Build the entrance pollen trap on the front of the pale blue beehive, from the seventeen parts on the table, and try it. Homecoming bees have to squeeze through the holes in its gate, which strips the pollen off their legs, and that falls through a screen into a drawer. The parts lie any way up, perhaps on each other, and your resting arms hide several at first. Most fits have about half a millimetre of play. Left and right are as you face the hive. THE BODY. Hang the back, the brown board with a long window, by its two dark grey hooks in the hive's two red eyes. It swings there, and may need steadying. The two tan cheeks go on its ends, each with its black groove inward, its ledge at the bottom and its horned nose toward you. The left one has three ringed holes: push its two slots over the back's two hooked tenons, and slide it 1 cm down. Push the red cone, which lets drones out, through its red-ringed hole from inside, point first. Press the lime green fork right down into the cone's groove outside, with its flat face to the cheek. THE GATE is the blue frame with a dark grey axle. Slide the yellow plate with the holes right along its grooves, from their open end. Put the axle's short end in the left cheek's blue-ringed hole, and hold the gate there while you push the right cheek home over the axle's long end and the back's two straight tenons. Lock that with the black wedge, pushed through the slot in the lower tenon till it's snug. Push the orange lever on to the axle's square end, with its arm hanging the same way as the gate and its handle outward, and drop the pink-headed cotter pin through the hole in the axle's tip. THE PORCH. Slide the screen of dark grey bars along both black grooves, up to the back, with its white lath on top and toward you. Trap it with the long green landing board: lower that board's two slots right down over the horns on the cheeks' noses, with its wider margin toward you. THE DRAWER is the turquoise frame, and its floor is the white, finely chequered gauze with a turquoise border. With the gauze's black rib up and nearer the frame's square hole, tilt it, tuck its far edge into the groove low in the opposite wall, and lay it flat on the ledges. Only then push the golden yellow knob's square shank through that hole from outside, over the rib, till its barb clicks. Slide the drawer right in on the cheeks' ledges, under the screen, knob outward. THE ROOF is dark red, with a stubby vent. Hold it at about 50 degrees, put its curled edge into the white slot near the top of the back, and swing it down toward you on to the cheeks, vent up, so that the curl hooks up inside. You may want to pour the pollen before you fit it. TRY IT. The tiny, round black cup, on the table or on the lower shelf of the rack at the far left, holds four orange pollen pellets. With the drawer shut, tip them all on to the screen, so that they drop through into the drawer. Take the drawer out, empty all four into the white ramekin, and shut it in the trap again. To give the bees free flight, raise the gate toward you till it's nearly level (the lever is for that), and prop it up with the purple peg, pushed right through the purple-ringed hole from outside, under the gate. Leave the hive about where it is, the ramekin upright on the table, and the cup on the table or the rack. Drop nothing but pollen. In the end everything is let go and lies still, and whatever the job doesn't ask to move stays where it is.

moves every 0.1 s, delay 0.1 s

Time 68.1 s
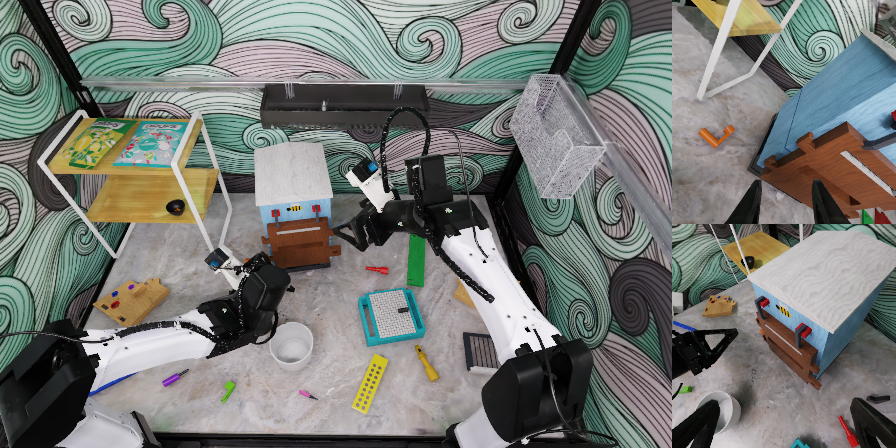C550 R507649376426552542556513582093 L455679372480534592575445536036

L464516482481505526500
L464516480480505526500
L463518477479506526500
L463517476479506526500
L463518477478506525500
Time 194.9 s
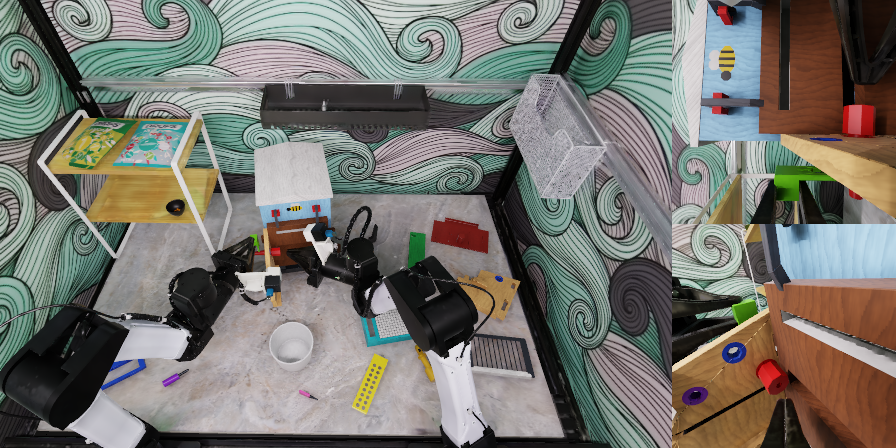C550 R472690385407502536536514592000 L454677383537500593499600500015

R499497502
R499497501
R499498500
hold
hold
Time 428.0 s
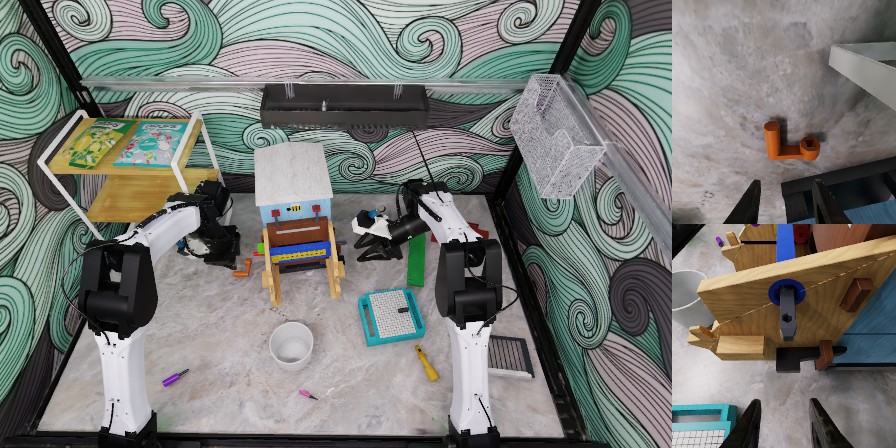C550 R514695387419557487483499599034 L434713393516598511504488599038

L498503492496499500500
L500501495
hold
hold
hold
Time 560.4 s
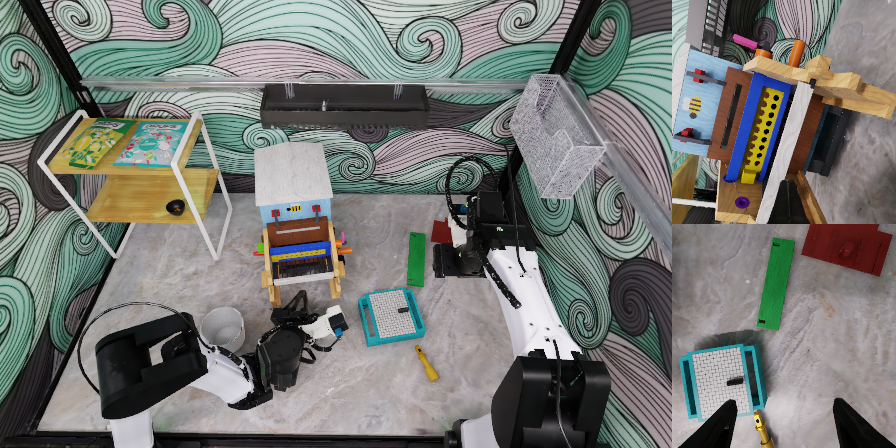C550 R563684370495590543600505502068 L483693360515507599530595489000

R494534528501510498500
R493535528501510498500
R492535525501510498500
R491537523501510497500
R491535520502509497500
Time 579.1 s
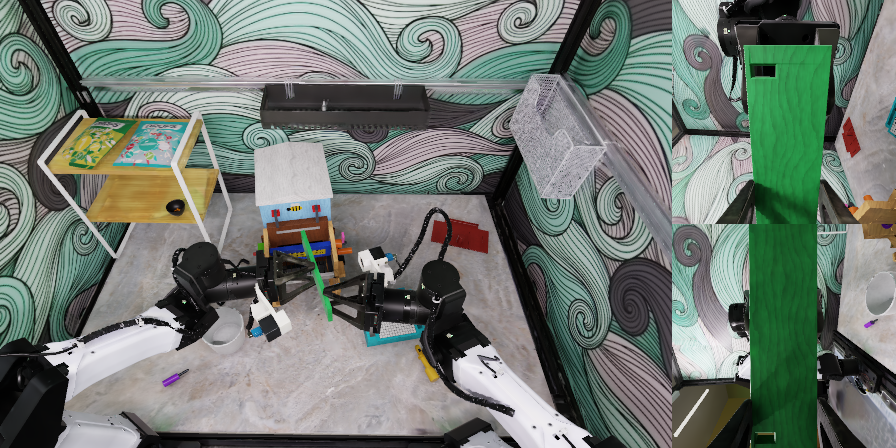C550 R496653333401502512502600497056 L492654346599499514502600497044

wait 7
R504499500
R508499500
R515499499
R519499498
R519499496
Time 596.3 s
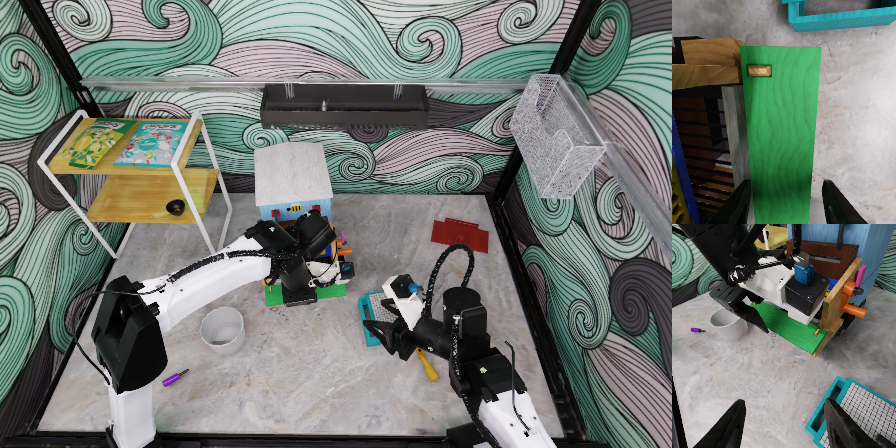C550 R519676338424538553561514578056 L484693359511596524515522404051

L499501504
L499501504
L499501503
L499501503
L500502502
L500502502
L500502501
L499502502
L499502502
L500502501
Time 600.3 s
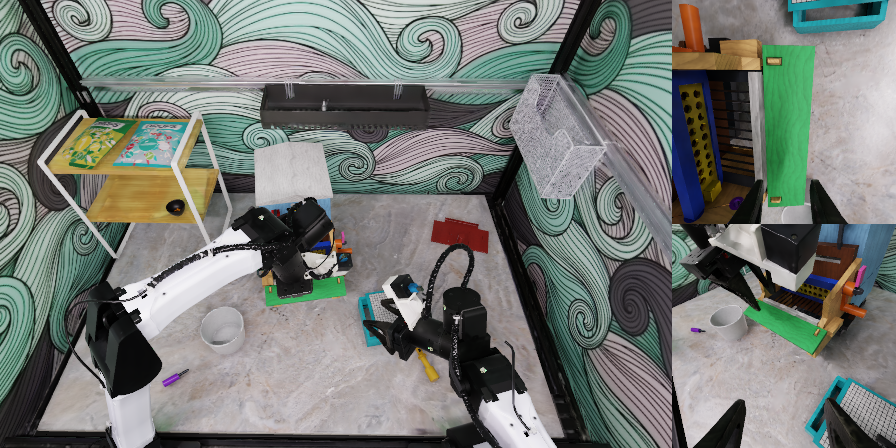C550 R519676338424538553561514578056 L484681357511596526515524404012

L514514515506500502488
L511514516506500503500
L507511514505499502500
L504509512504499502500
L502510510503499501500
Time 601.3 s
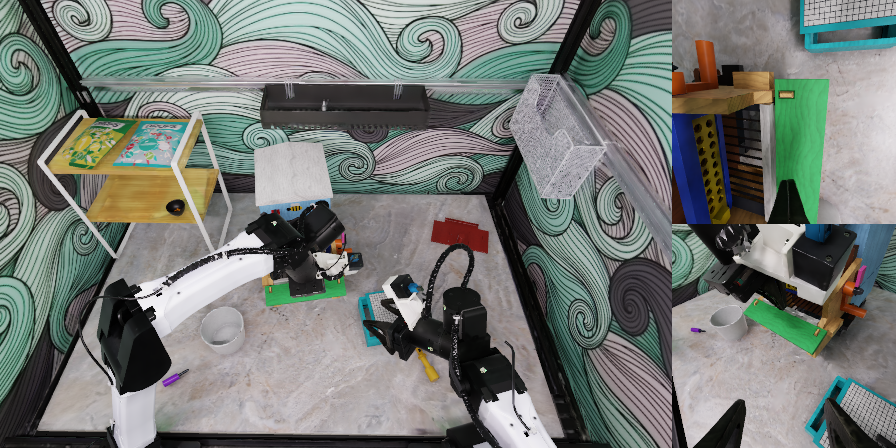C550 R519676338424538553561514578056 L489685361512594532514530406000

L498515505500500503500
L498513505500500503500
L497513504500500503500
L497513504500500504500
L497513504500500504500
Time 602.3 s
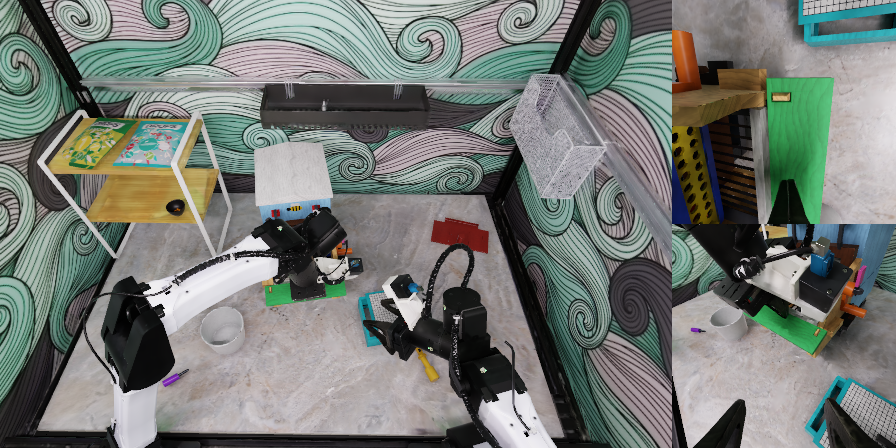C550 R519676338424538553561514578056 L488689362510594532514531406000

L499499501
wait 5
L500500500
L499501501
L499504502
L498506502
L498507502500500501500
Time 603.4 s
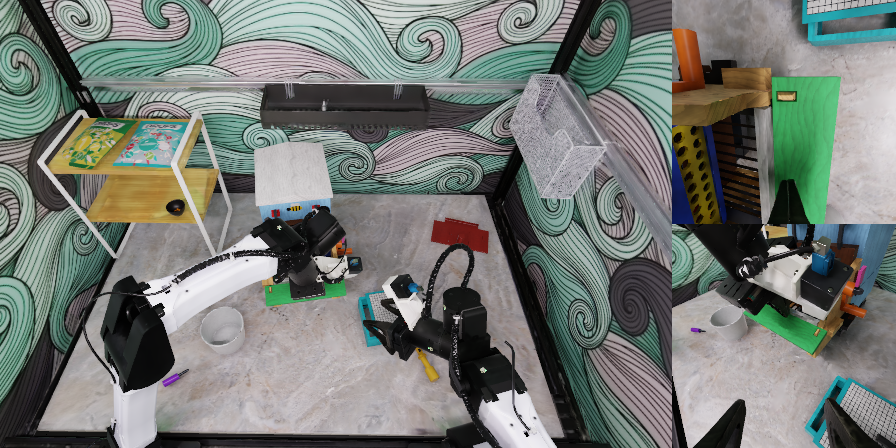C550 R519676338424538553561514578056 L488690363510594532514531406000

L499506502
L501506502
L500508502
L500509502
L500508503
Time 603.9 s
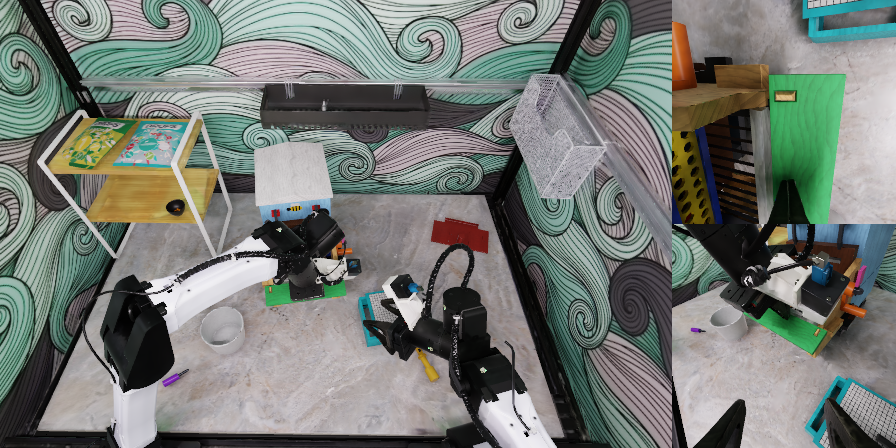C550 R519676338424538553561514578056 L487692363509594532514531406000

L500507503
L500507502
L500506501
L501505501
L500505500
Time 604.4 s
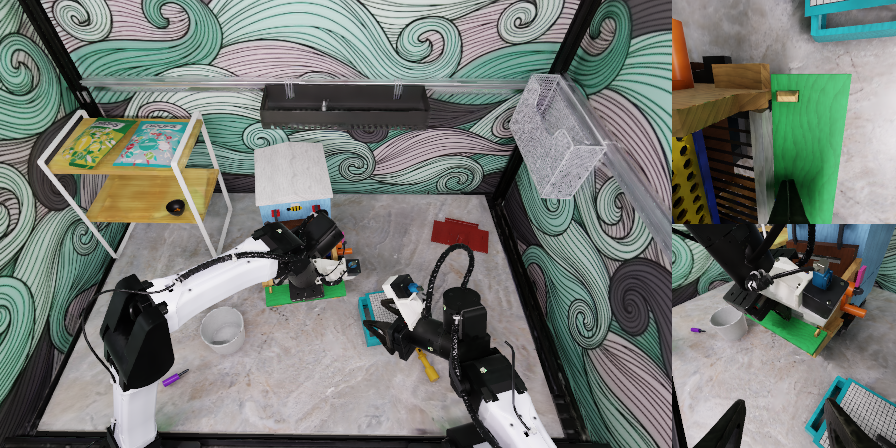C550 R519676338424538553561514578056 L487693364510594533514531406000

L500505500
L500504500
L500503500
L500503500
L500503500
L500503500
L500503500
L500503500
L500503500
L500503500
L500503500
L500502500
L500499499
L500495498
L500488496
L501481495
L501478494
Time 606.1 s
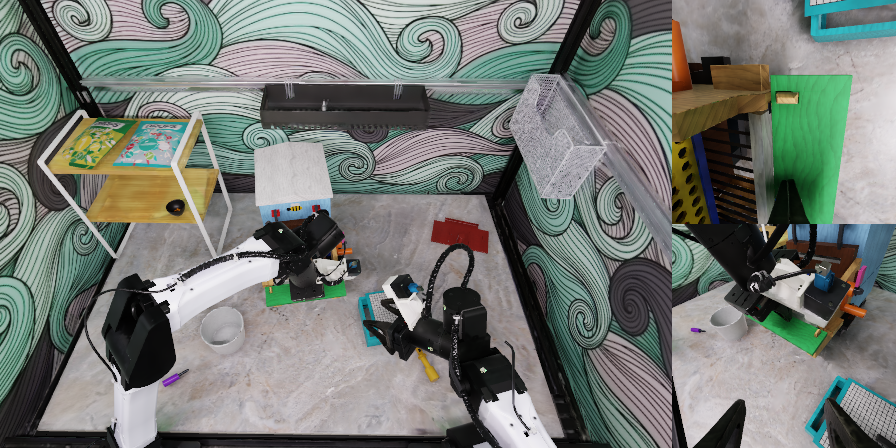C550 R519676338424538553561514578056 L487693364509594532513531406000

L500474493
L499475493
L500478494
L501480494
L501480495501499497500
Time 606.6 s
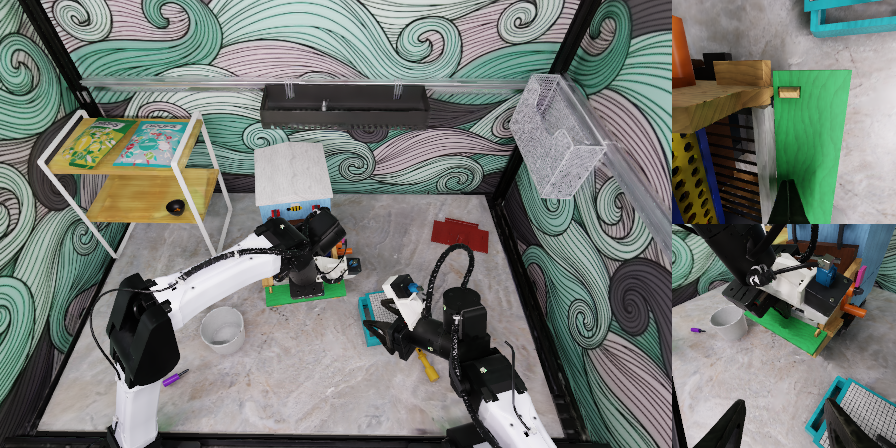C550 R519676338424538553561514578056 L487692364507595531513530405000

L502480496501499497500
L502480496502499497500
L502483496502499497500
L501488496
L500489497
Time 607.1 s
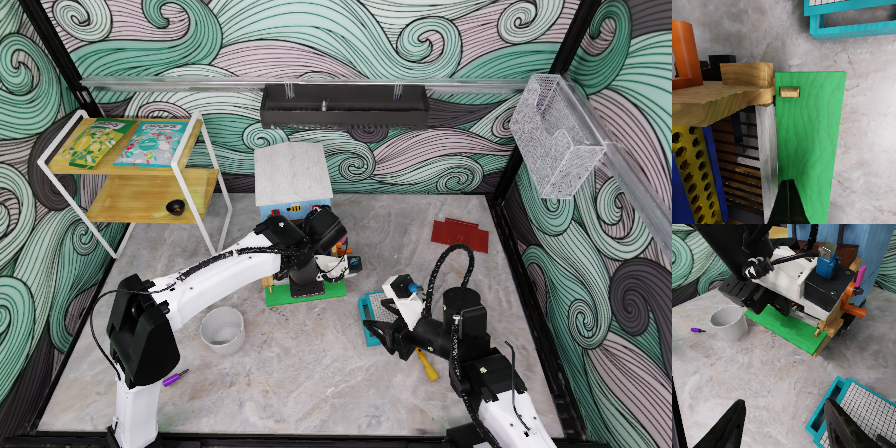C550 R519676338424538553561514578056 L487690363507595531514530405000

L500489499
L500491500
L501494501
hold
hold
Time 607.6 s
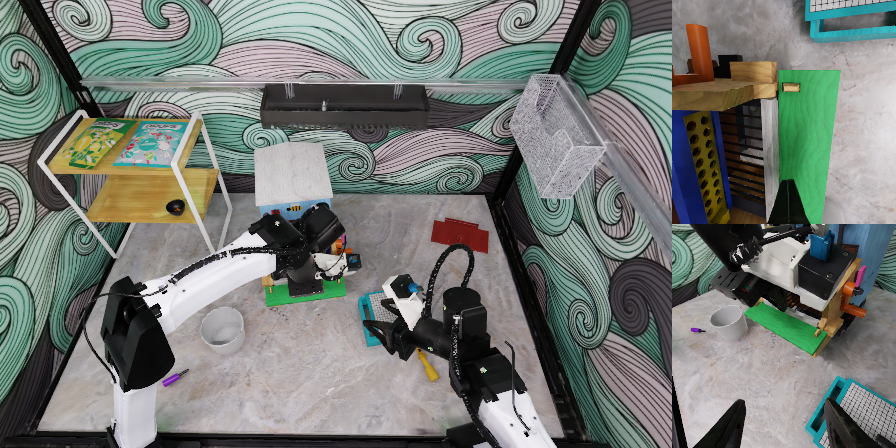C550 R519676338424538553561514578056 L487686363509594532515531406000

L500502500
L500502500
L500502500
L500502500
L500502500
L500502500
L500502500
L500502500
R501502502496502500476 L500494496501500499500
R501502504493504501476 L499486492502498498500
R502503507489507502486 L497474485505496496500
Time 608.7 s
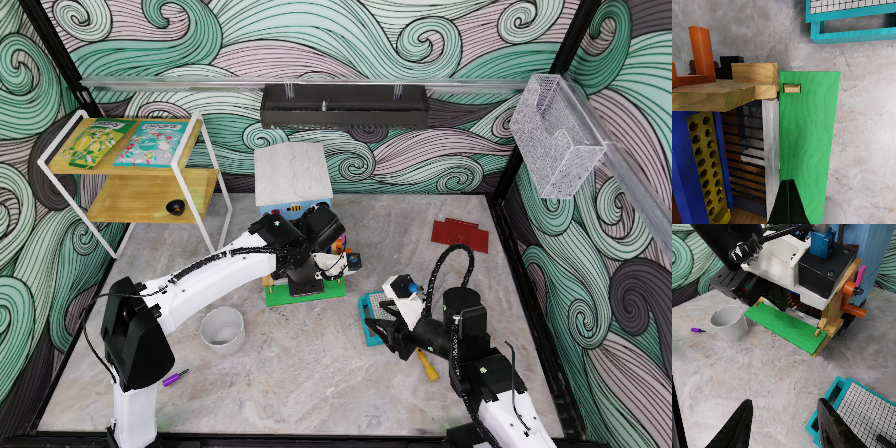C550 R519676339424538553562516577033 L488685362510594534515532406000

R503504509485509502500 L494463479507494494500
R504506509484510501500 L492463479506494494500
R505507508484511501500 L489464479506493493500
R505508507484511501500 L486468479505492494500
R506509507483512501500 L484470476505491494500
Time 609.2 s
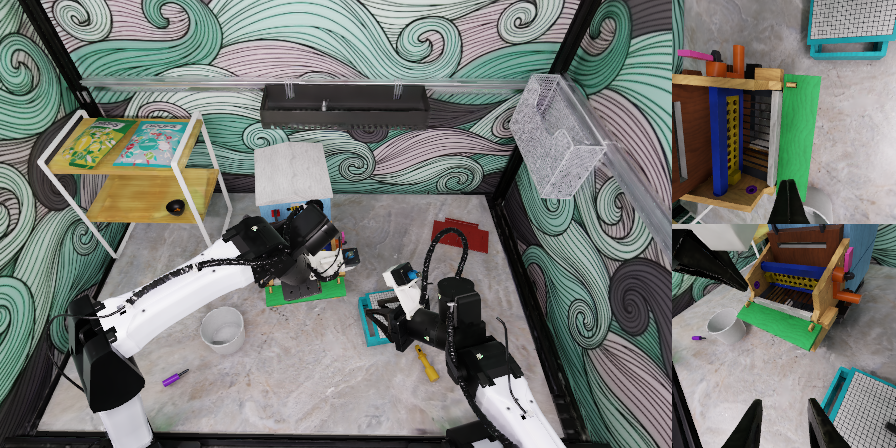C550 R519678342428545553568529567032 L486670354517589542523538411000

R505506505488509501500 L488479483504493496500
R505506505488509501500 L487479483504493495500
R505507505487510500500 L485479483504492495500
R505507507485511500500 L482475478505491493500
R505505506489509500500 L486479483504493495500
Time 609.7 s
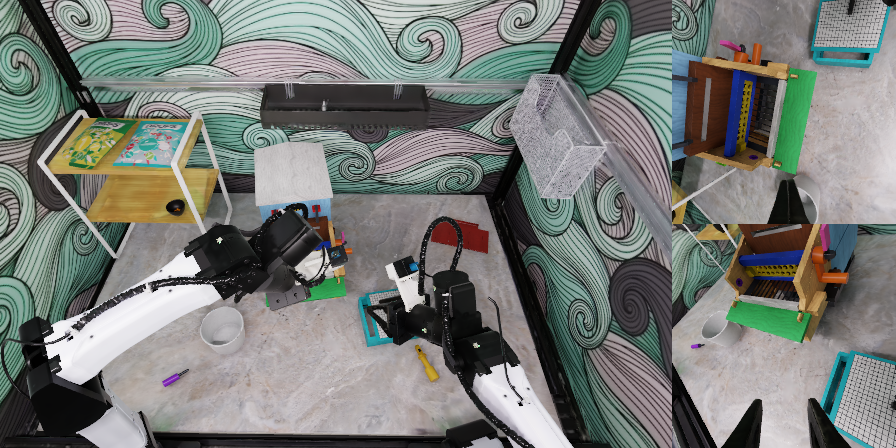C550 R520679344432552552573540555032 L483659346521584550533542415000

R506507505488510500500 L483478484504493493500
R506508505487511500500 L481480484504492493500
R506508507486512500500 L478477479504491491500
R505507505489509499500 L483482484504493493500
R506507504489510499500 L481482485504492492500
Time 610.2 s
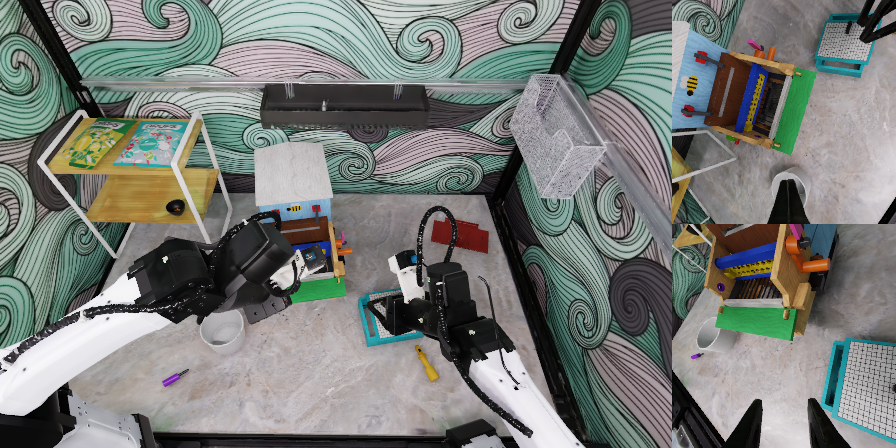C550 R521680346437558551578548541032 L476647337529577556543542420000

R506508504488511499500 L479484485503492492500
R506508506486512499500 L475482480503492491500
R506507504489510499500 L481485486503493493500
R507508504489511499500 L478485487503492491500
R507509503488512499500 L476488487503491490500
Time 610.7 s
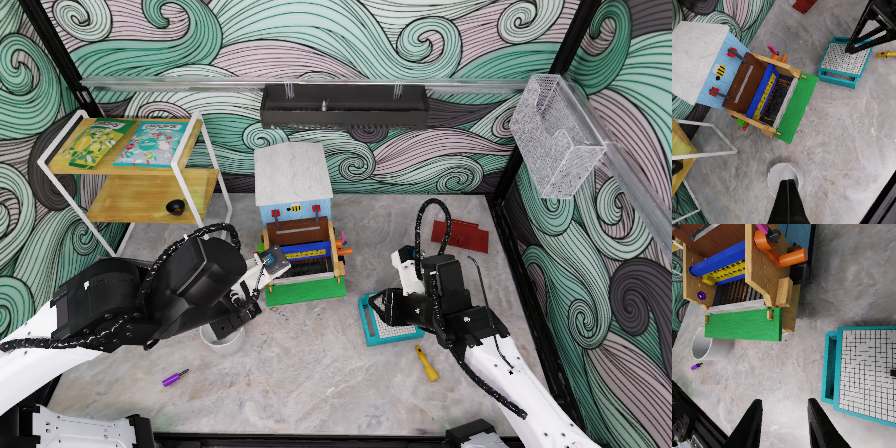C550 R522682348442564550581552526032 L468639330534570562554539426000

R507509505486512499500 L473487484503491489500
R508510506484515498500 L472485484503492488500
R509512506482518498500 L474486488502492489500
R510514505481520498500 L484495495501493494500
R511515505480521497500 L494502501500495498500
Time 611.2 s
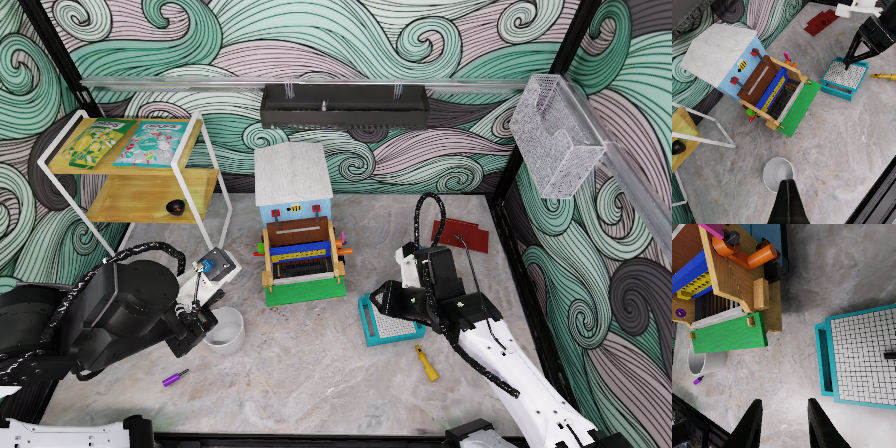C550 R523684351450573547583555503032 L457631322542561567565532431000

R512515504480522496500 L500505504500496501500
R513515504480523496500 L504508505499498502500
R514516503481523495500 L504506505
R515517502481524494500 L504505504
R515516501481524493500 L504504503
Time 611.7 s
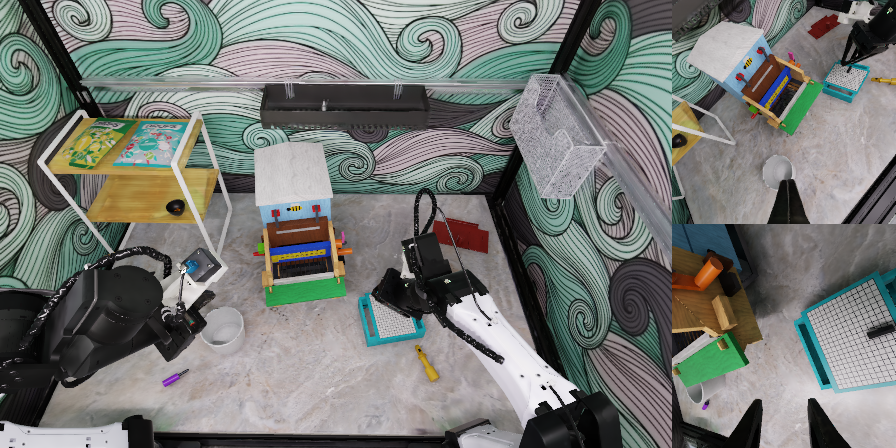C550 R525688354462583540581551471032 L456632322541562568566531432000

R515516500482524493500 L503502503
R516515500483525492500 L502500502
R517516498483525491500 L501497502
R518516498483525490500 L501497502
R519516497484526489500 L501497502
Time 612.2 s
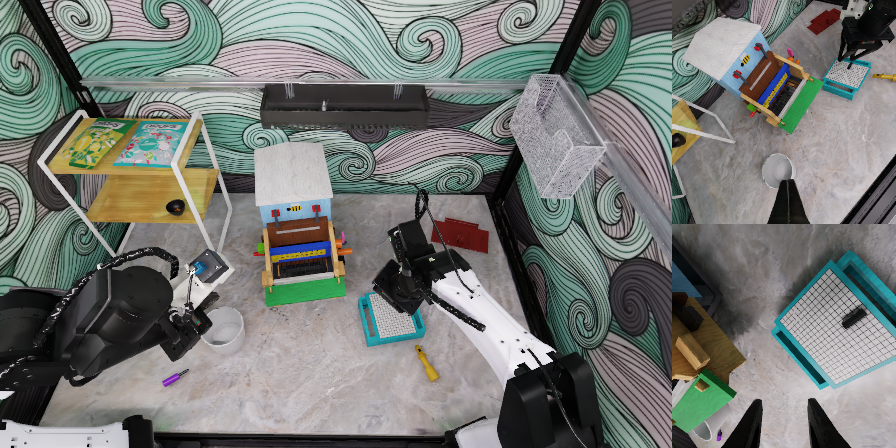C550 R527692357476592532571539442032 L457633322540562567566532432000

R519516496484526488500 L500498501
R520515495485526487500
R521514495486526486500
R522514494487526485500
R522514493487526484500
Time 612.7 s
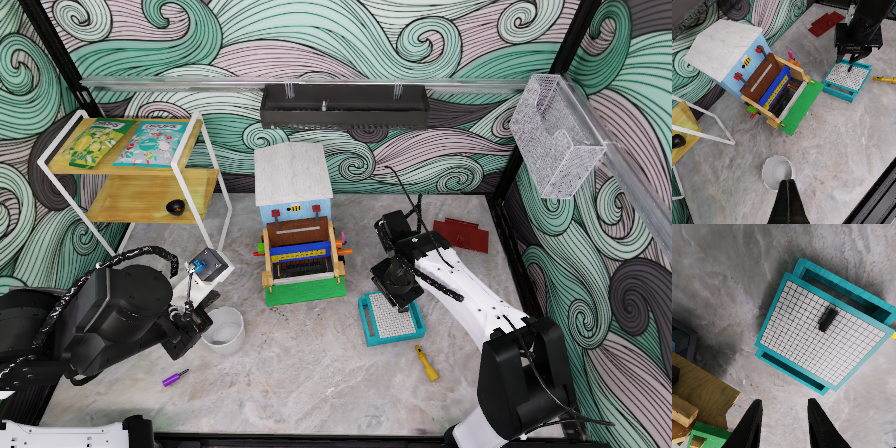C550 R530695360492597523553523419032 L457632323540562568566531432000

R523513493488526483500
R524512492489526482500
R525511491489525481500
R525511491490523480500
R524511490491521481500
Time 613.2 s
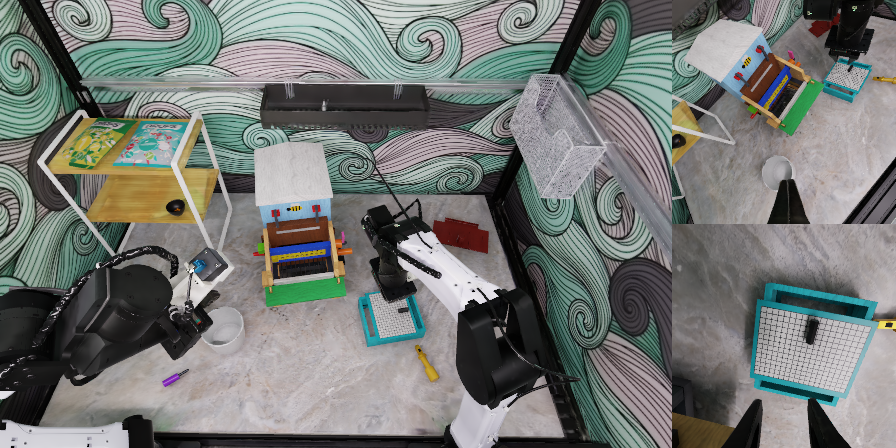C550 R532699363510599514530511405032 L457632323540562568566531432000

R522509488492515484500
R521508486493510486500
R520508486494506488500
R519509488495504489500
R517509487494502490500
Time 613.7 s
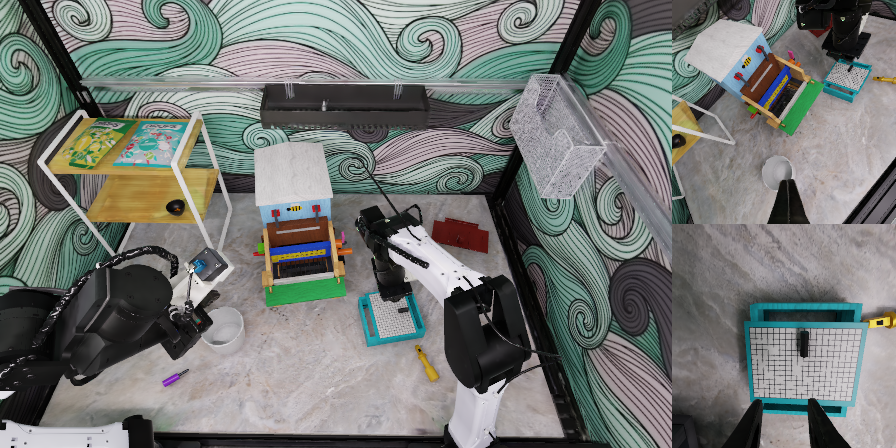C550 R534701363518598511518507402032 L457632323540562568566531432000

R517512487494501491500
R517514487493501491500
R517513487493501491500
R517510488494501491500
R517509487494500491500
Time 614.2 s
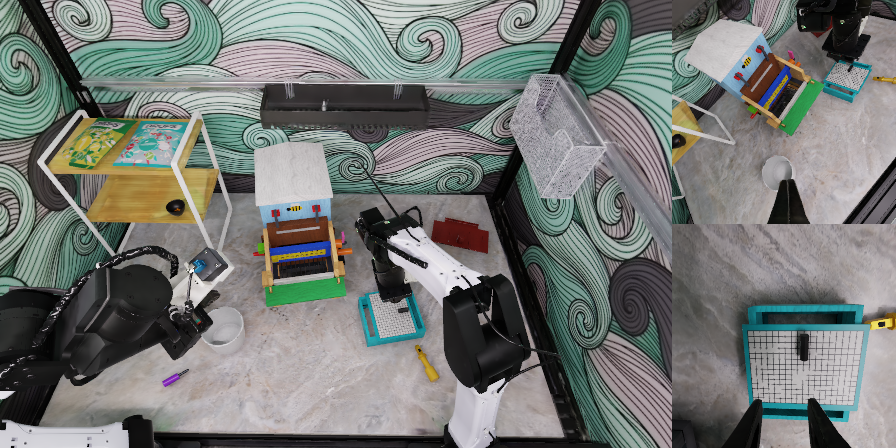C550 R534702363518598510517507402032 L457632323540562568566531432000

R517508487494500491500
R517508487494500491500
R516507487494501491500
R514506488494501492500
R510504490495500494500
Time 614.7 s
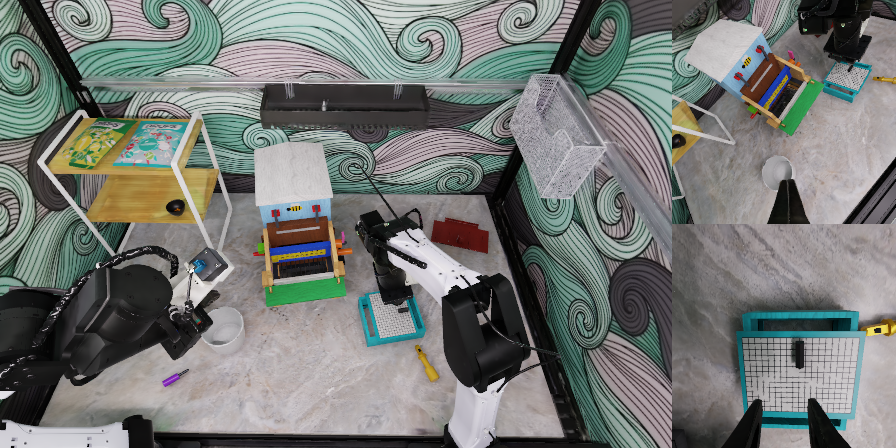C550 R537704362523597508517504402032 L457632323540562568566531432000

R507502493496500496500
R504501495
R501500498
hold
hold
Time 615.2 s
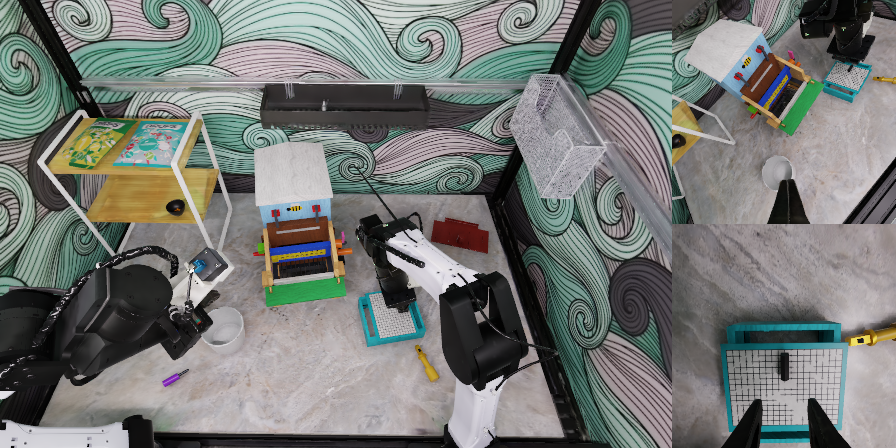C550 R539705360526596505518500402032 L457632323540562568566531432000

hold
R499499501
R499499502
R499499501
R498499501
R498499501
hold
R501505502
R502511502
R503517502501500502500
R504521501
R504517502
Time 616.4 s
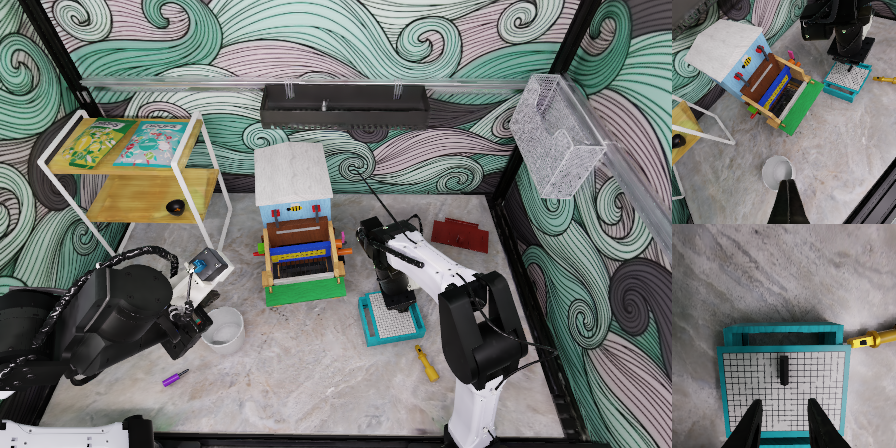C550 R540708359526596504517500401032 L457632323540562568566531432000

R501511503
R499508503
R500509501
R501512500
R502514499
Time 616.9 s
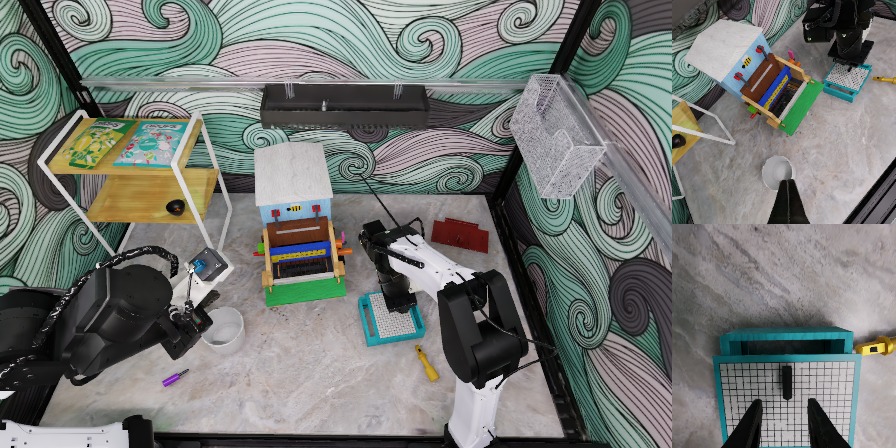C550 R540711360526596506517501401032 L457632323540562568566531432000

R502514500
R502513500
R501511501
R501510500
R501509500
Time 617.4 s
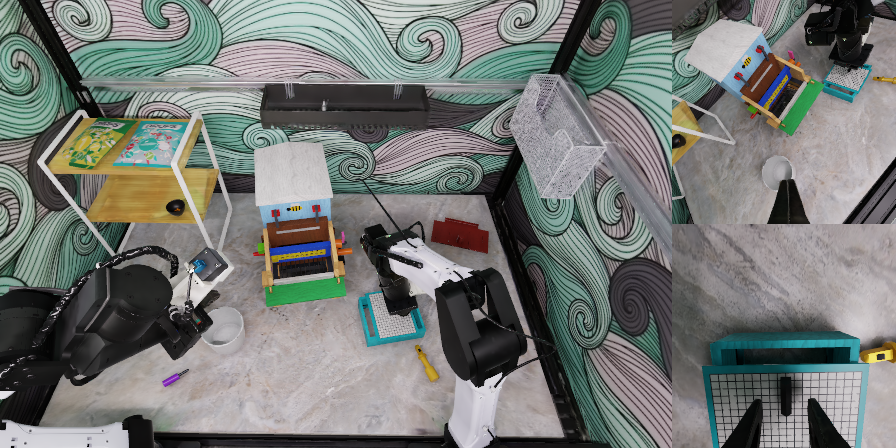C550 R541713361526596506517501401032 L457632323540562568566531432000

R501507500
R500506499
R500505499
R500505499
R500505499
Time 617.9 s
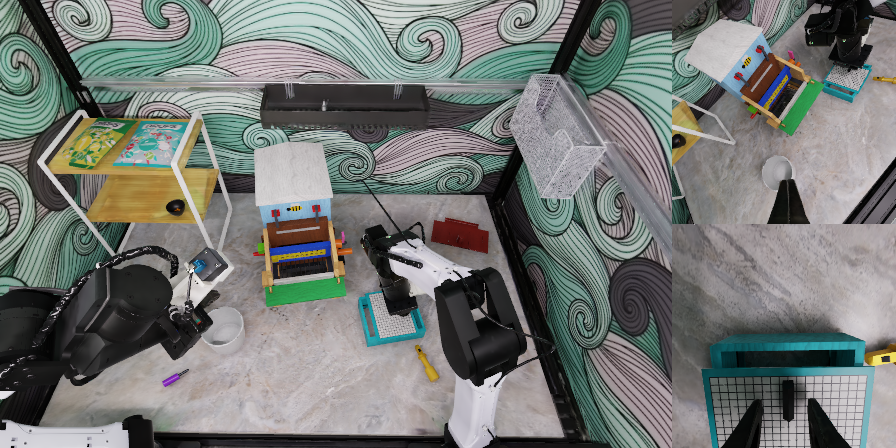C550 R541714361526596506517502401032 L457632323540562568566531432000

R500504499
R500503499
hold
hold
hold
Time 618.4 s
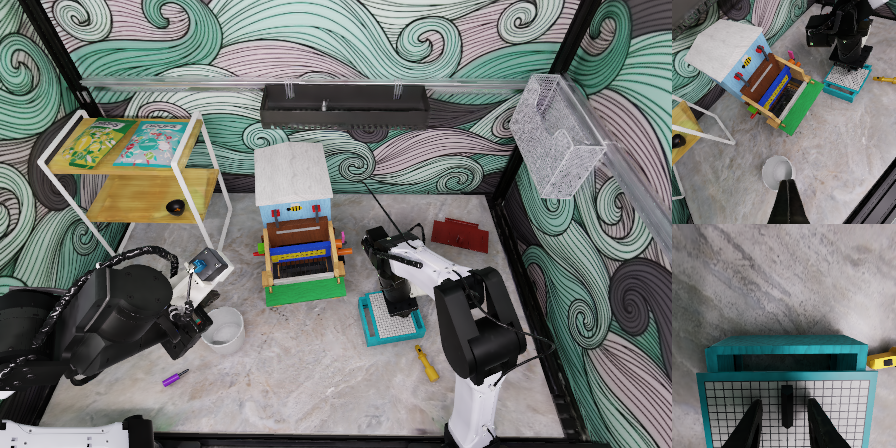C550 R541715361525597505518501402032 L457632323540562568566531432000

R499500499499500500468
R500500499499500500468
R500500499500500500487
R500499500500500500493
R500499500500500500493
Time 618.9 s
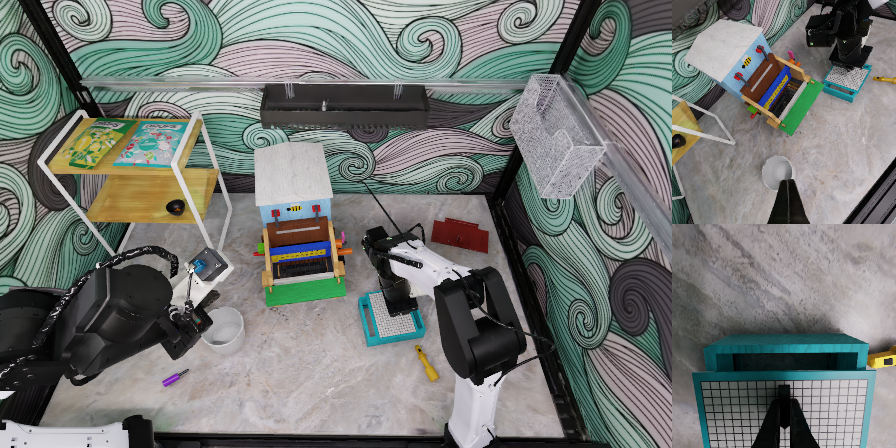C550 R541715360525597505518501402007 L457632323540562568566531432000

R500499500500500500493
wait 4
R500495500
R500490500
R500480500
R500470501
R500468501
R500470500
R501477498
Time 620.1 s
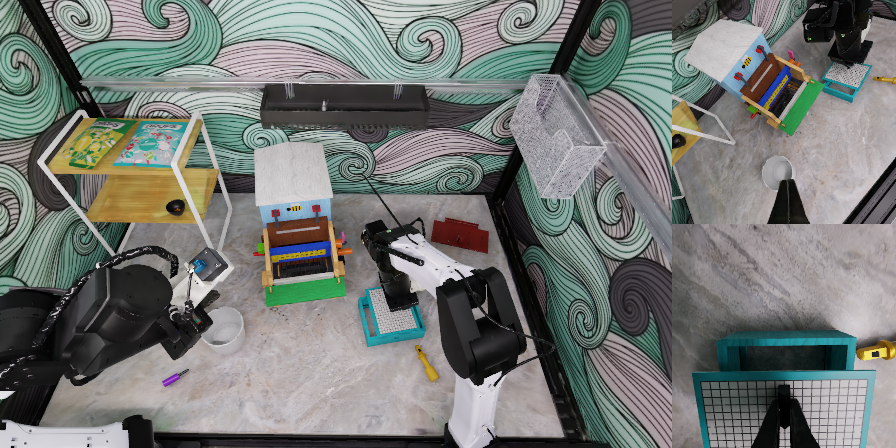C550 R541710361525597503518499402008 L457632323540562568566531432000

R501481499
R500485500
R500486501503500501493
R499486503504500501493
R499486503504500502493
